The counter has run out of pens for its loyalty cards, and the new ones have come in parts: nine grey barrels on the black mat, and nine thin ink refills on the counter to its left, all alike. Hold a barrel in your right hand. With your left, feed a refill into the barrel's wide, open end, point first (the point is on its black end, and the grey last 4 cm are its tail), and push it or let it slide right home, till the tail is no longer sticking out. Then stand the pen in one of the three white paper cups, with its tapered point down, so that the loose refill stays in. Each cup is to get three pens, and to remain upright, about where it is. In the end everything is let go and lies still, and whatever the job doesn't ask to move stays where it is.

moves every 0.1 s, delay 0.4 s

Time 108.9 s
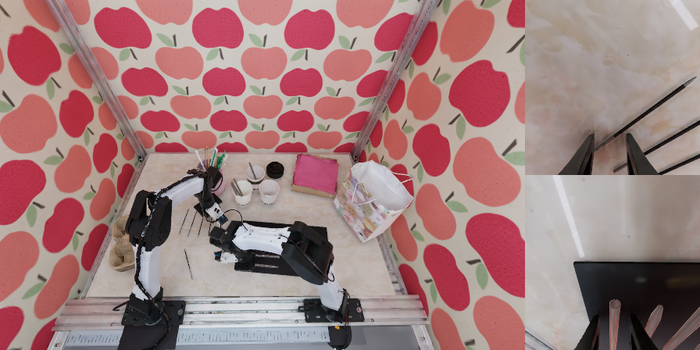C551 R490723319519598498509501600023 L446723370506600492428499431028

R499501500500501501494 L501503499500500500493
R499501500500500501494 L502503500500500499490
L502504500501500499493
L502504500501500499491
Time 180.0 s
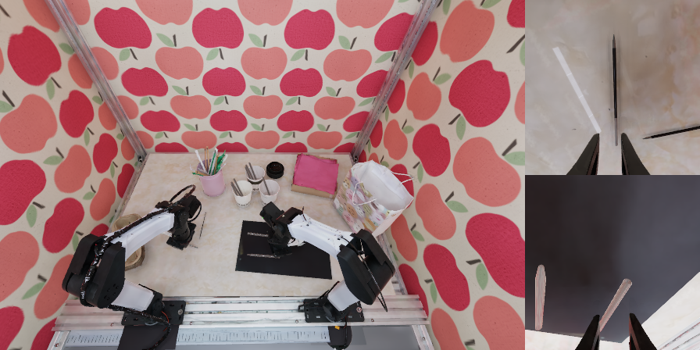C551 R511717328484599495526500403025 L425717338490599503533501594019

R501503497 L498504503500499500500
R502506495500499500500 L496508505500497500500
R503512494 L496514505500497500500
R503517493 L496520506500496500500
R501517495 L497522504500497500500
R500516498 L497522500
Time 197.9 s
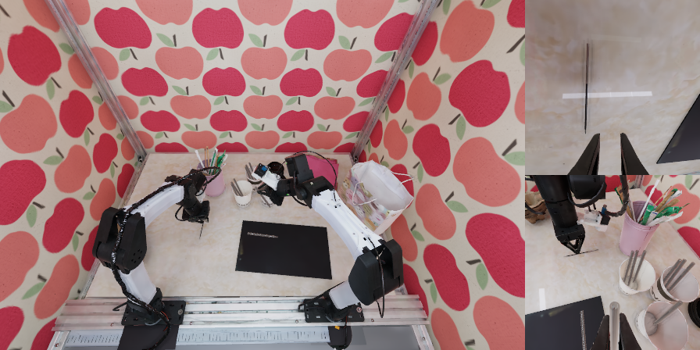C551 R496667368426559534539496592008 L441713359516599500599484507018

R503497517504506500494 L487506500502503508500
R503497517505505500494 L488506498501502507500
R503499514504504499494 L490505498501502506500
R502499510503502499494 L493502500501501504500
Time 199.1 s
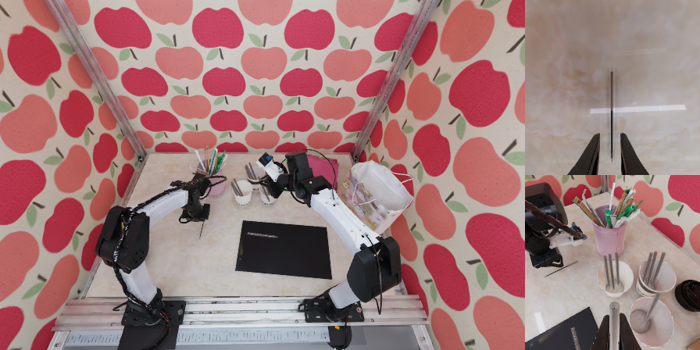C551 R498666376431556546557501582008 L436718363500599510600500495018

hold
hold
hold
hold
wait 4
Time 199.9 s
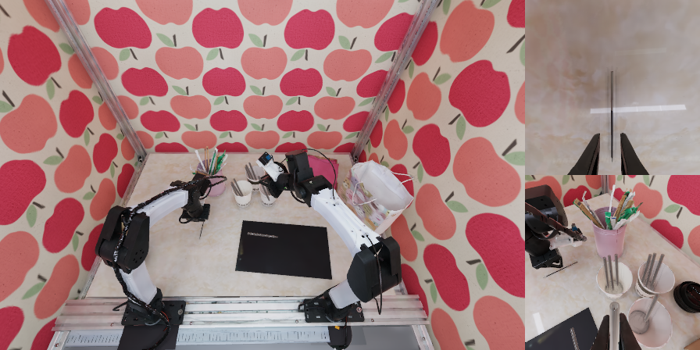C551 R498665376431556547556500583008 L436718363500600510600500495018

hold
R504499511501500503494 L501503500
R507498522503500505494 L501506500500499500500
R511498538505500508494 L501511500
R512498548506499510494 L501516502
R508500541506498509494 L501518503
R504500530506497508494 L502518503
R499507513505496506494 L502516503
R496513506505496504494 L502512503
R498531502503497503494 L502509503
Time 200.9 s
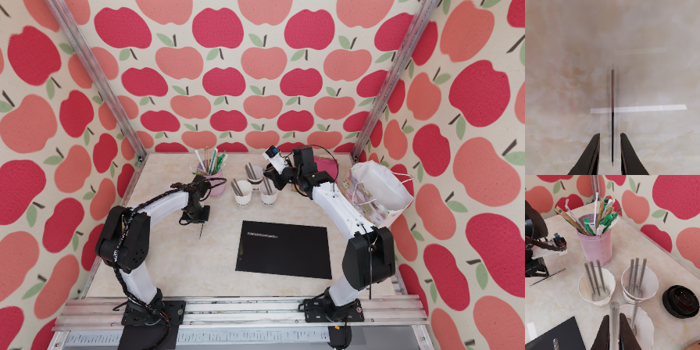C551 R503666388430551550559502581008 L436720362500600510600500495018

R499549499 L501508502
R500558499 L501508501
R500557501 L501508500
R500547502 L501508500
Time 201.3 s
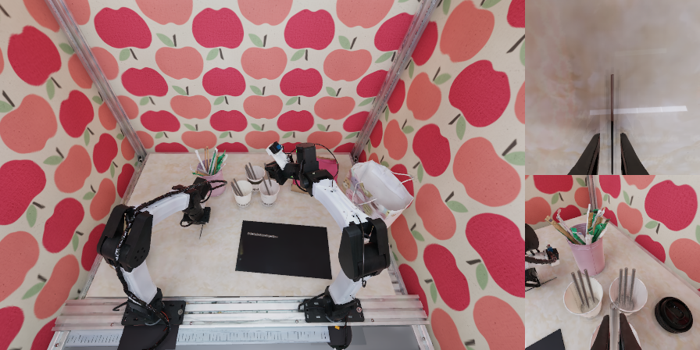C551 R503667393426544552557500582008 L436723363500599511600500495018

R500538502 L501507500
R500525501 L501504500499499500490
R501518499 L501502500500499500490
R501513498 L501502500500500500486
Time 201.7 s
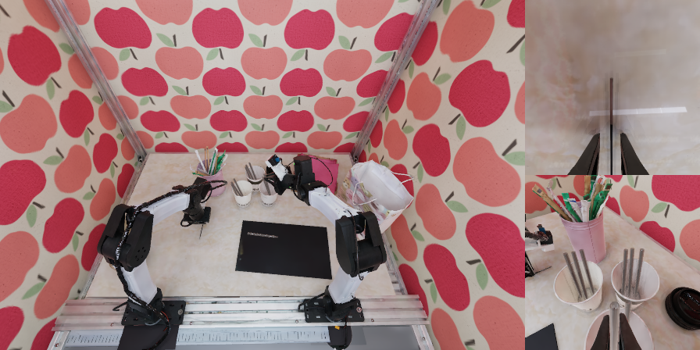C551 R503684393426545550557501582008 L436723363501599511600500496018

R501512497 L502503500500500499492
R501514496498499500505 L503503499
R502516495497499500500 L503503499
R502517495496499500514 L503503499
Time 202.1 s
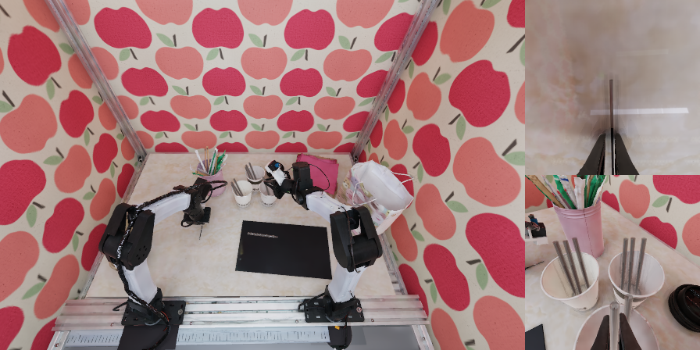C551 R503690394426543551557499582008 L435724363499599511600502497005

R502517495496499500506 L503503499
R502514495496500500500 L503503499
R501508497 L503503499
R500502499 L503503499
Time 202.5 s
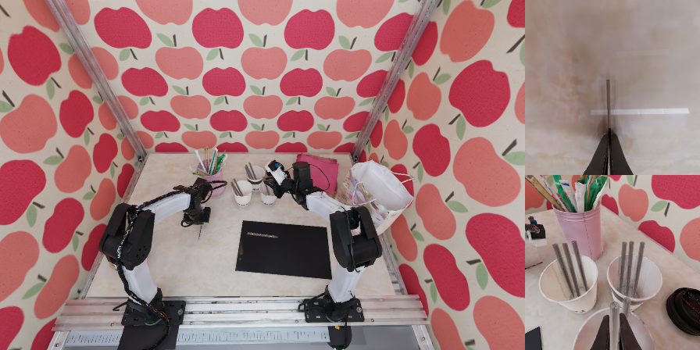C551 R503689394425542552557498582009 L435724363498599511600502497002

L503503499
L503503499
L503503499
L503503499
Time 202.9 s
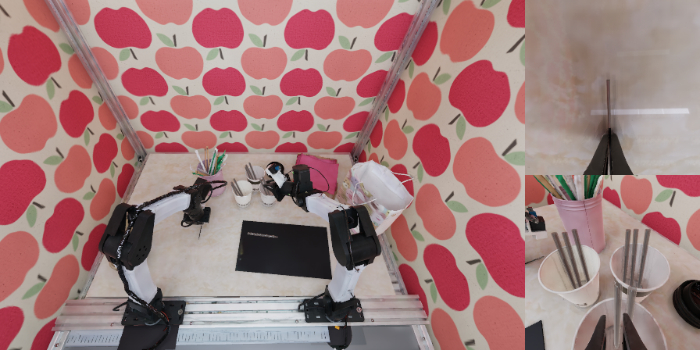C551 R503693393425544550556501583014 L435724363498599511600502497002

L503503499
R504497497499500499500 L503499499499502499499
R508494494499501498500 L502495498499504499499
R514489483493502492507 L500487495497518500499
R518483472488503486507 L498480493497531500499
R511479455483501474506 L491476485496549501499
R503479445480497465500 L483472479496562502499
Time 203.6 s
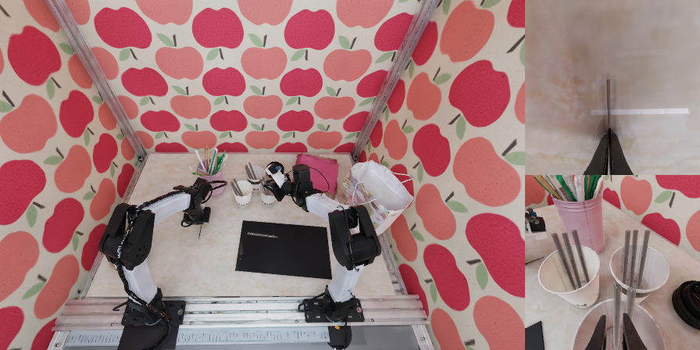C551 R503693393425543550556501583014 L435724363498599511600502497002

R487498432478488456500 L473472472498571501499
R481522421475481449500 L466476465498575501499
R483548421475476443500 L463485460498578500499
R487565427477472439500 L464491460499580499499
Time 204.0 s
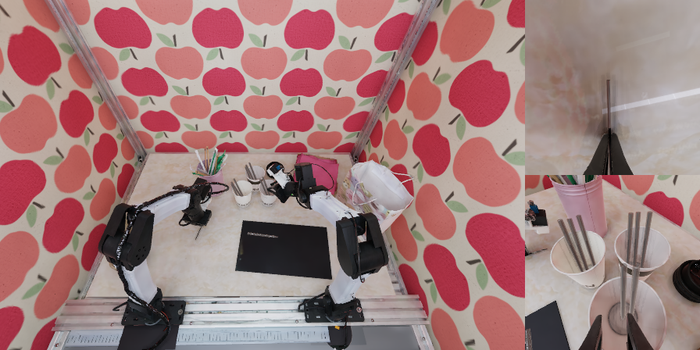C551 R506689386433558546558503581021 L435723360501600506595501468002

R498574439481471439506 L470500466500579497499
R506570451486470441506 L475504472501579495499
R517551468492475452500 L485508483502566495499
R522533481495480463500 L491509491504554494499
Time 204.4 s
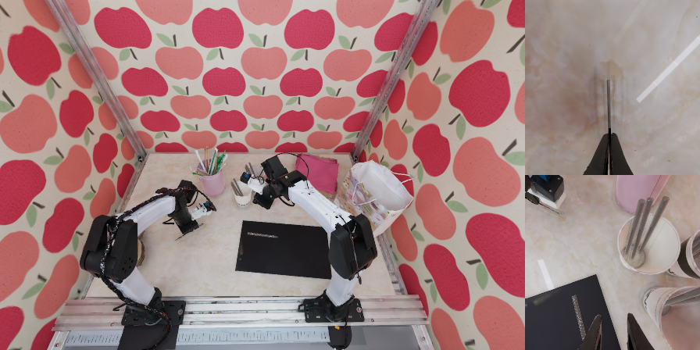C551 R491691367456587521538498592022 L426719351504600501554499416002

R526510490498488475500 L497504498505536495499
R522496497500493484500 L498501502504522497499
R518491496500495489500 L498500501502512499499
R516491495499496491500 L497501499501508499499
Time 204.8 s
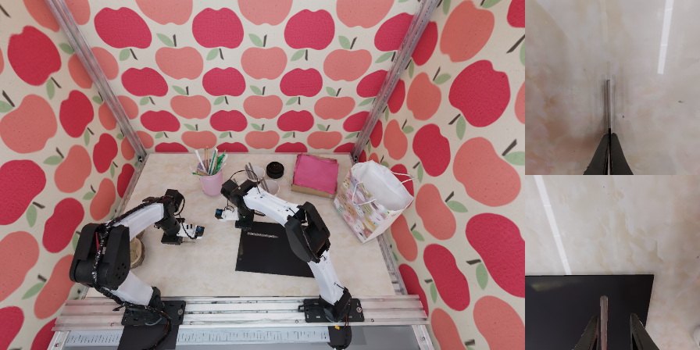C551 R484716353500600500508500600027 L418723341507600494491495401002

R514492494498496492500 L497501499501505499514
R514492494498497492500 L497501498501504499506
R512494494498498493500 L497501499501503500506
R511496494498498494500 L498501501
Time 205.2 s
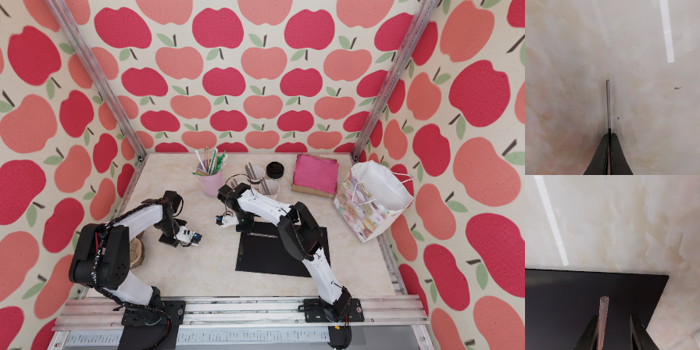C551 R486719353510599500503499600027 L418724341509600495470498405002

R508498495498499496500 L498501500
R504499496 L498501501
R501500498 L498501501
L498501501
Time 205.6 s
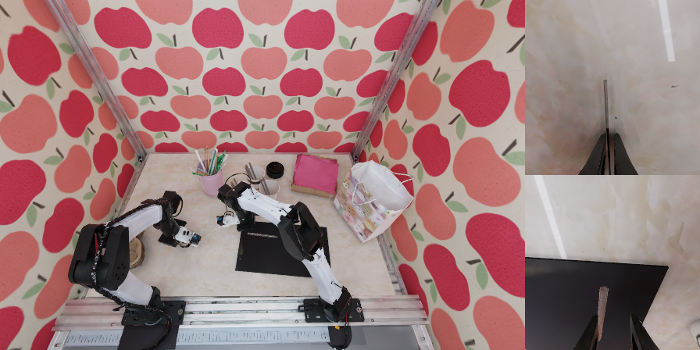C551 R488717353515599501501499600027 L418724341509599495468498405008

L498497501501500500500
L498494501501499500500
L498488501500487501505
L498482501499475503505
